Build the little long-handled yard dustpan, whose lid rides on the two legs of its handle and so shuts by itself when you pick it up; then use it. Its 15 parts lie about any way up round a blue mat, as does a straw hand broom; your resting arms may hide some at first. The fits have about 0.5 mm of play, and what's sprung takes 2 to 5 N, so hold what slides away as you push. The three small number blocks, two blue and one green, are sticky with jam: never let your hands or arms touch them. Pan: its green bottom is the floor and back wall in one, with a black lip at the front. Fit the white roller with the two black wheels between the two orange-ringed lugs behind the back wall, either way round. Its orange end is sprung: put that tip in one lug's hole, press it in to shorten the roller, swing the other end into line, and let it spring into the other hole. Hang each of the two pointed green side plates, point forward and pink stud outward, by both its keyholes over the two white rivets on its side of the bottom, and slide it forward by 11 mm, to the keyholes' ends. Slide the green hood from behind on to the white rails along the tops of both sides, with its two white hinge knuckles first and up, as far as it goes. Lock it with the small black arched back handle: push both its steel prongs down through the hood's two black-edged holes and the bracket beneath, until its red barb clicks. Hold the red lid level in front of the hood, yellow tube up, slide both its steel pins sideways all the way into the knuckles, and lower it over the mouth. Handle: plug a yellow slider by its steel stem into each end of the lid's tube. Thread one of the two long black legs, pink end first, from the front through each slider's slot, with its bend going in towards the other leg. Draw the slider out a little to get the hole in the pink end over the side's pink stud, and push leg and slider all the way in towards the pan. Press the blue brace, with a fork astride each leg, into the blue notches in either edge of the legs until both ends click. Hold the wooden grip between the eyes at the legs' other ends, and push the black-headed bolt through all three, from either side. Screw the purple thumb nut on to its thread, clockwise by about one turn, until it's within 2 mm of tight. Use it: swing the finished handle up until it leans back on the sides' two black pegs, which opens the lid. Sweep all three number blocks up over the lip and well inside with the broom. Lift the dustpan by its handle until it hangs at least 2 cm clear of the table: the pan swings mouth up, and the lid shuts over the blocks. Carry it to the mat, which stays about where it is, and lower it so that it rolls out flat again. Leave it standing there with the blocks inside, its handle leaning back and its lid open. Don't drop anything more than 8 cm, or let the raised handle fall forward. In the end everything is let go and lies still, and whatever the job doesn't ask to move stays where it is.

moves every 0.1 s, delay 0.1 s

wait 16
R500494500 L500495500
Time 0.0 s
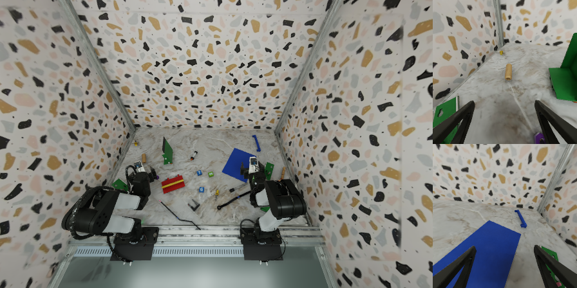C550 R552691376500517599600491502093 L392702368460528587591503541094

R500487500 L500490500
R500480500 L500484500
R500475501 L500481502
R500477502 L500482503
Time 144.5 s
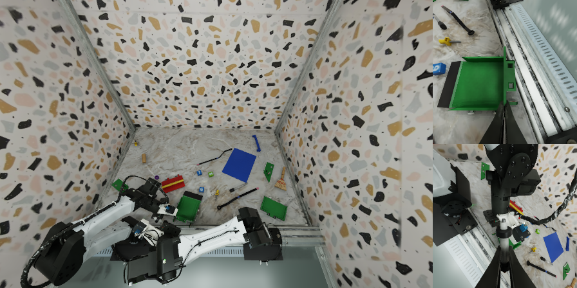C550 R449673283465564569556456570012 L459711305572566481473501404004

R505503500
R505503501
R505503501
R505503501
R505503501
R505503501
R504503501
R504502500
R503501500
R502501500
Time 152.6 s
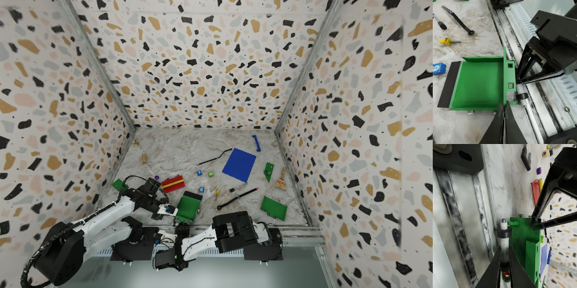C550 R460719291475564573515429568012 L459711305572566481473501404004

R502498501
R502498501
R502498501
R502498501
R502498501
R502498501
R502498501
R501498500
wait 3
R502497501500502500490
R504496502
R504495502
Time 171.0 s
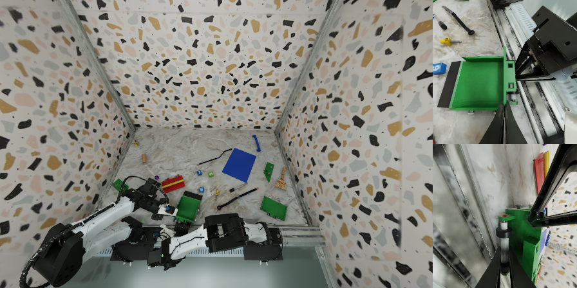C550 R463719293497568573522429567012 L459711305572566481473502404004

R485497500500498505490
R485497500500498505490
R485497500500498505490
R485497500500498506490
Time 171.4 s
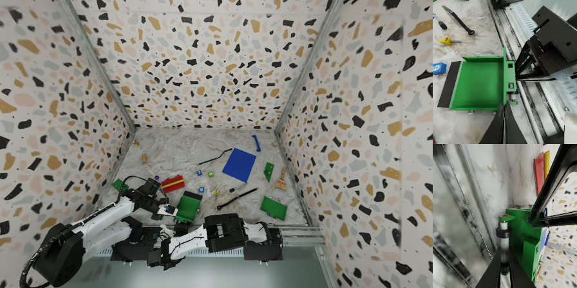C550 R464719293498568573521429567012 L459711305572566481473502404004

R485497500500498506490
R485497500500498506490
R485497500500498506490
R485497500500498506490
R485497500500498506490
R485497500500498506490
R489498500500498504490 L500500500499500500497
R492498500500499503490 L500500501
R495499500 L500500501498500500497
R497500500500500501490 L501499501
R500500500 L501499502498500500497
R499500500500500500514 L500499501
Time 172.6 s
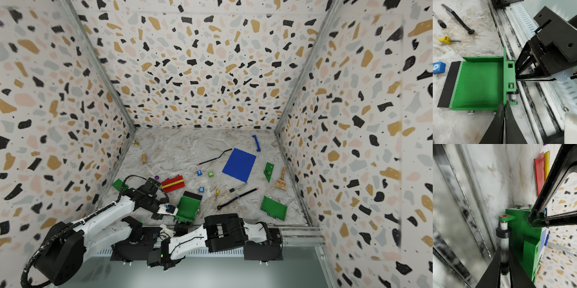C550 R464719293498568573521429567012 L459711305572566481474500403004

R499500500500500500506
L500498501
R503500501
R504500501
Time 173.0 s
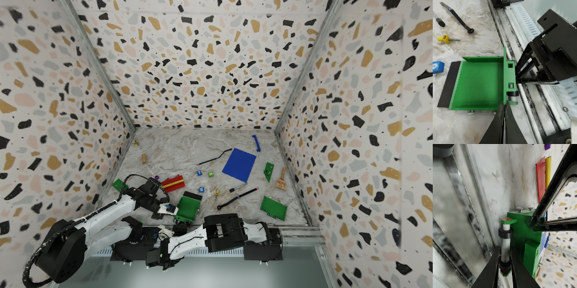C550 R462720293496569572519429568018 L459711305572567480474498403004

R504500501
R504500501
R504500501
R504500501
R504500501
R504500502
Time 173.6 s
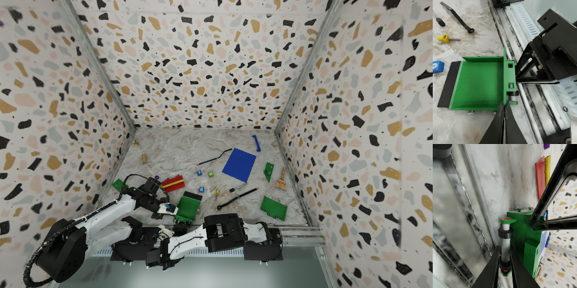C550 R462720293496569572521430568018 L459711305572567479474498403004

R504500502
R504500502
R504500501
R504500501
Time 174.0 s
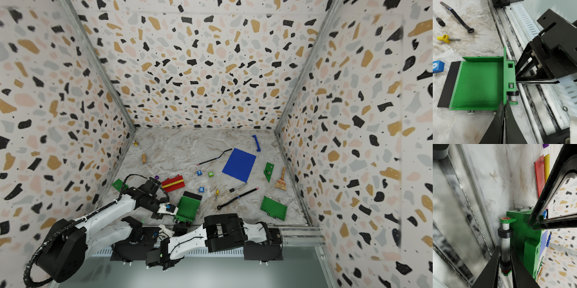C550 R462720293496569572522430568018 L459711305572567479474498403004

R504500501
R504500502
R503500502
R503500502
R503500501
R503500501
R503500501
R505497500
R506495498502499498500
R507491493502499498500
R507486489
R506481484
R503477480
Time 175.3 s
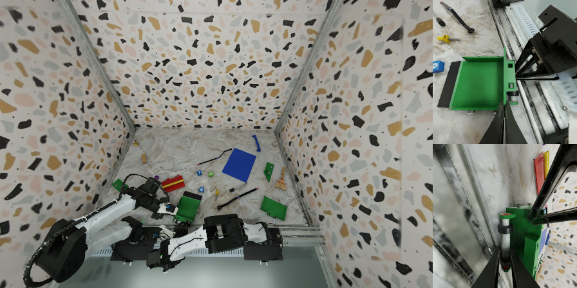C550 R464719292498568573522429567018 L459711305572567479474498403004

R501476479
R502476481
R508471491499499498514
R513466500498498497515
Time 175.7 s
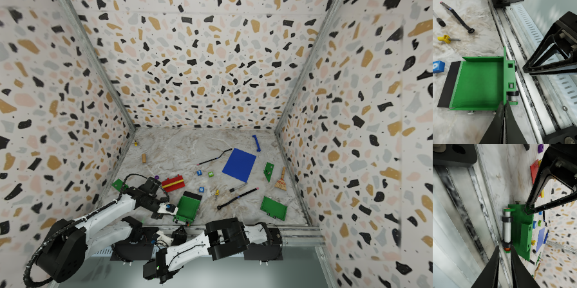C550 R463714285496568573521429567021 L459711306572567479474498403004

R522451508496496496508
R529436512494493496500
R537429515493491495500
R542432517493490494500
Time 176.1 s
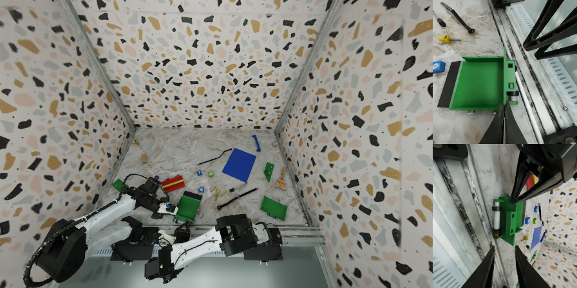C550 R469702285495572570518432571032 L459711306572567480474499403004

R548441517494489492500
R552448516494487491500
R556454516494486492500
R558458517494486493500
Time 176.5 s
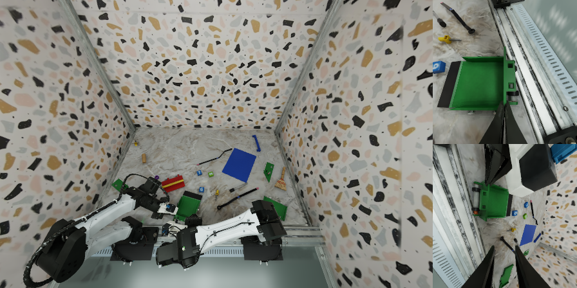C550 R482683290491577564510437577032 L459711306572567480474499403004

R555467516494488493500
R550476515495490494500
R547483514495491494500
R546490516494495495500
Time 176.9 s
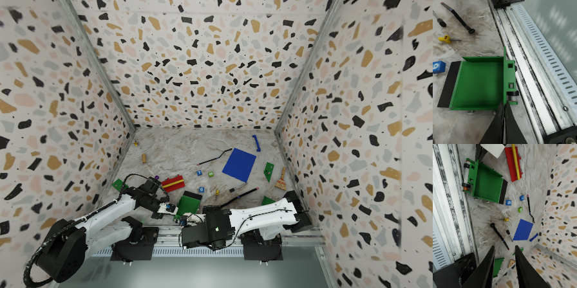C550 R499672295488581558502442582032 L459711306572567480474499403004

R544493518493498497500
R542496519493500498500
R538502521492506500500
R534506523491511502500
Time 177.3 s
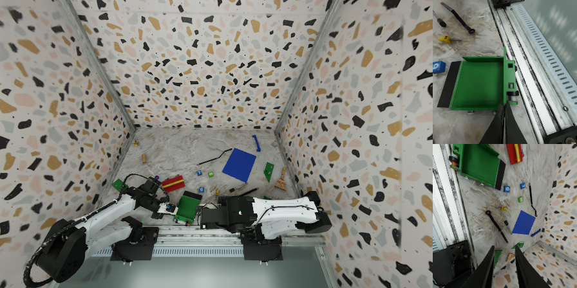C550 R513670301491585552504448585032 L459711306572567480474499403004

R527509524491515504500
R518510522492516506500
R508510522493516508500
R503509523494517509500
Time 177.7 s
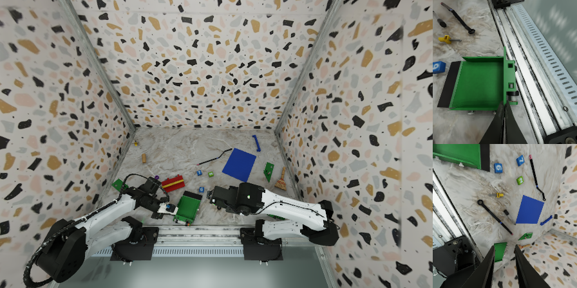C550 R523673310501589545524455586032 L459711306572566480474499403004

R501509526495518510500
R501510527496519510500
R501511529497519510500
R501510530498520510500
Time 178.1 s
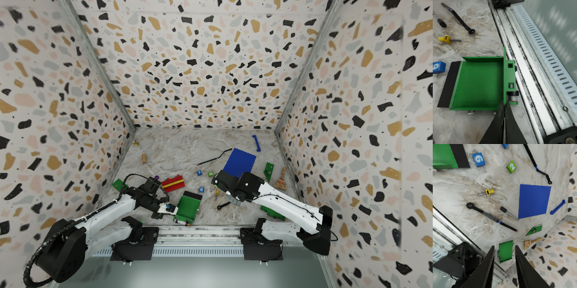C550 R526676319507592539547463580032 L459711306572566480474499403004

R502510532499521510500
R504511534499521511500
R507511535500521511500
R509511535501522511500
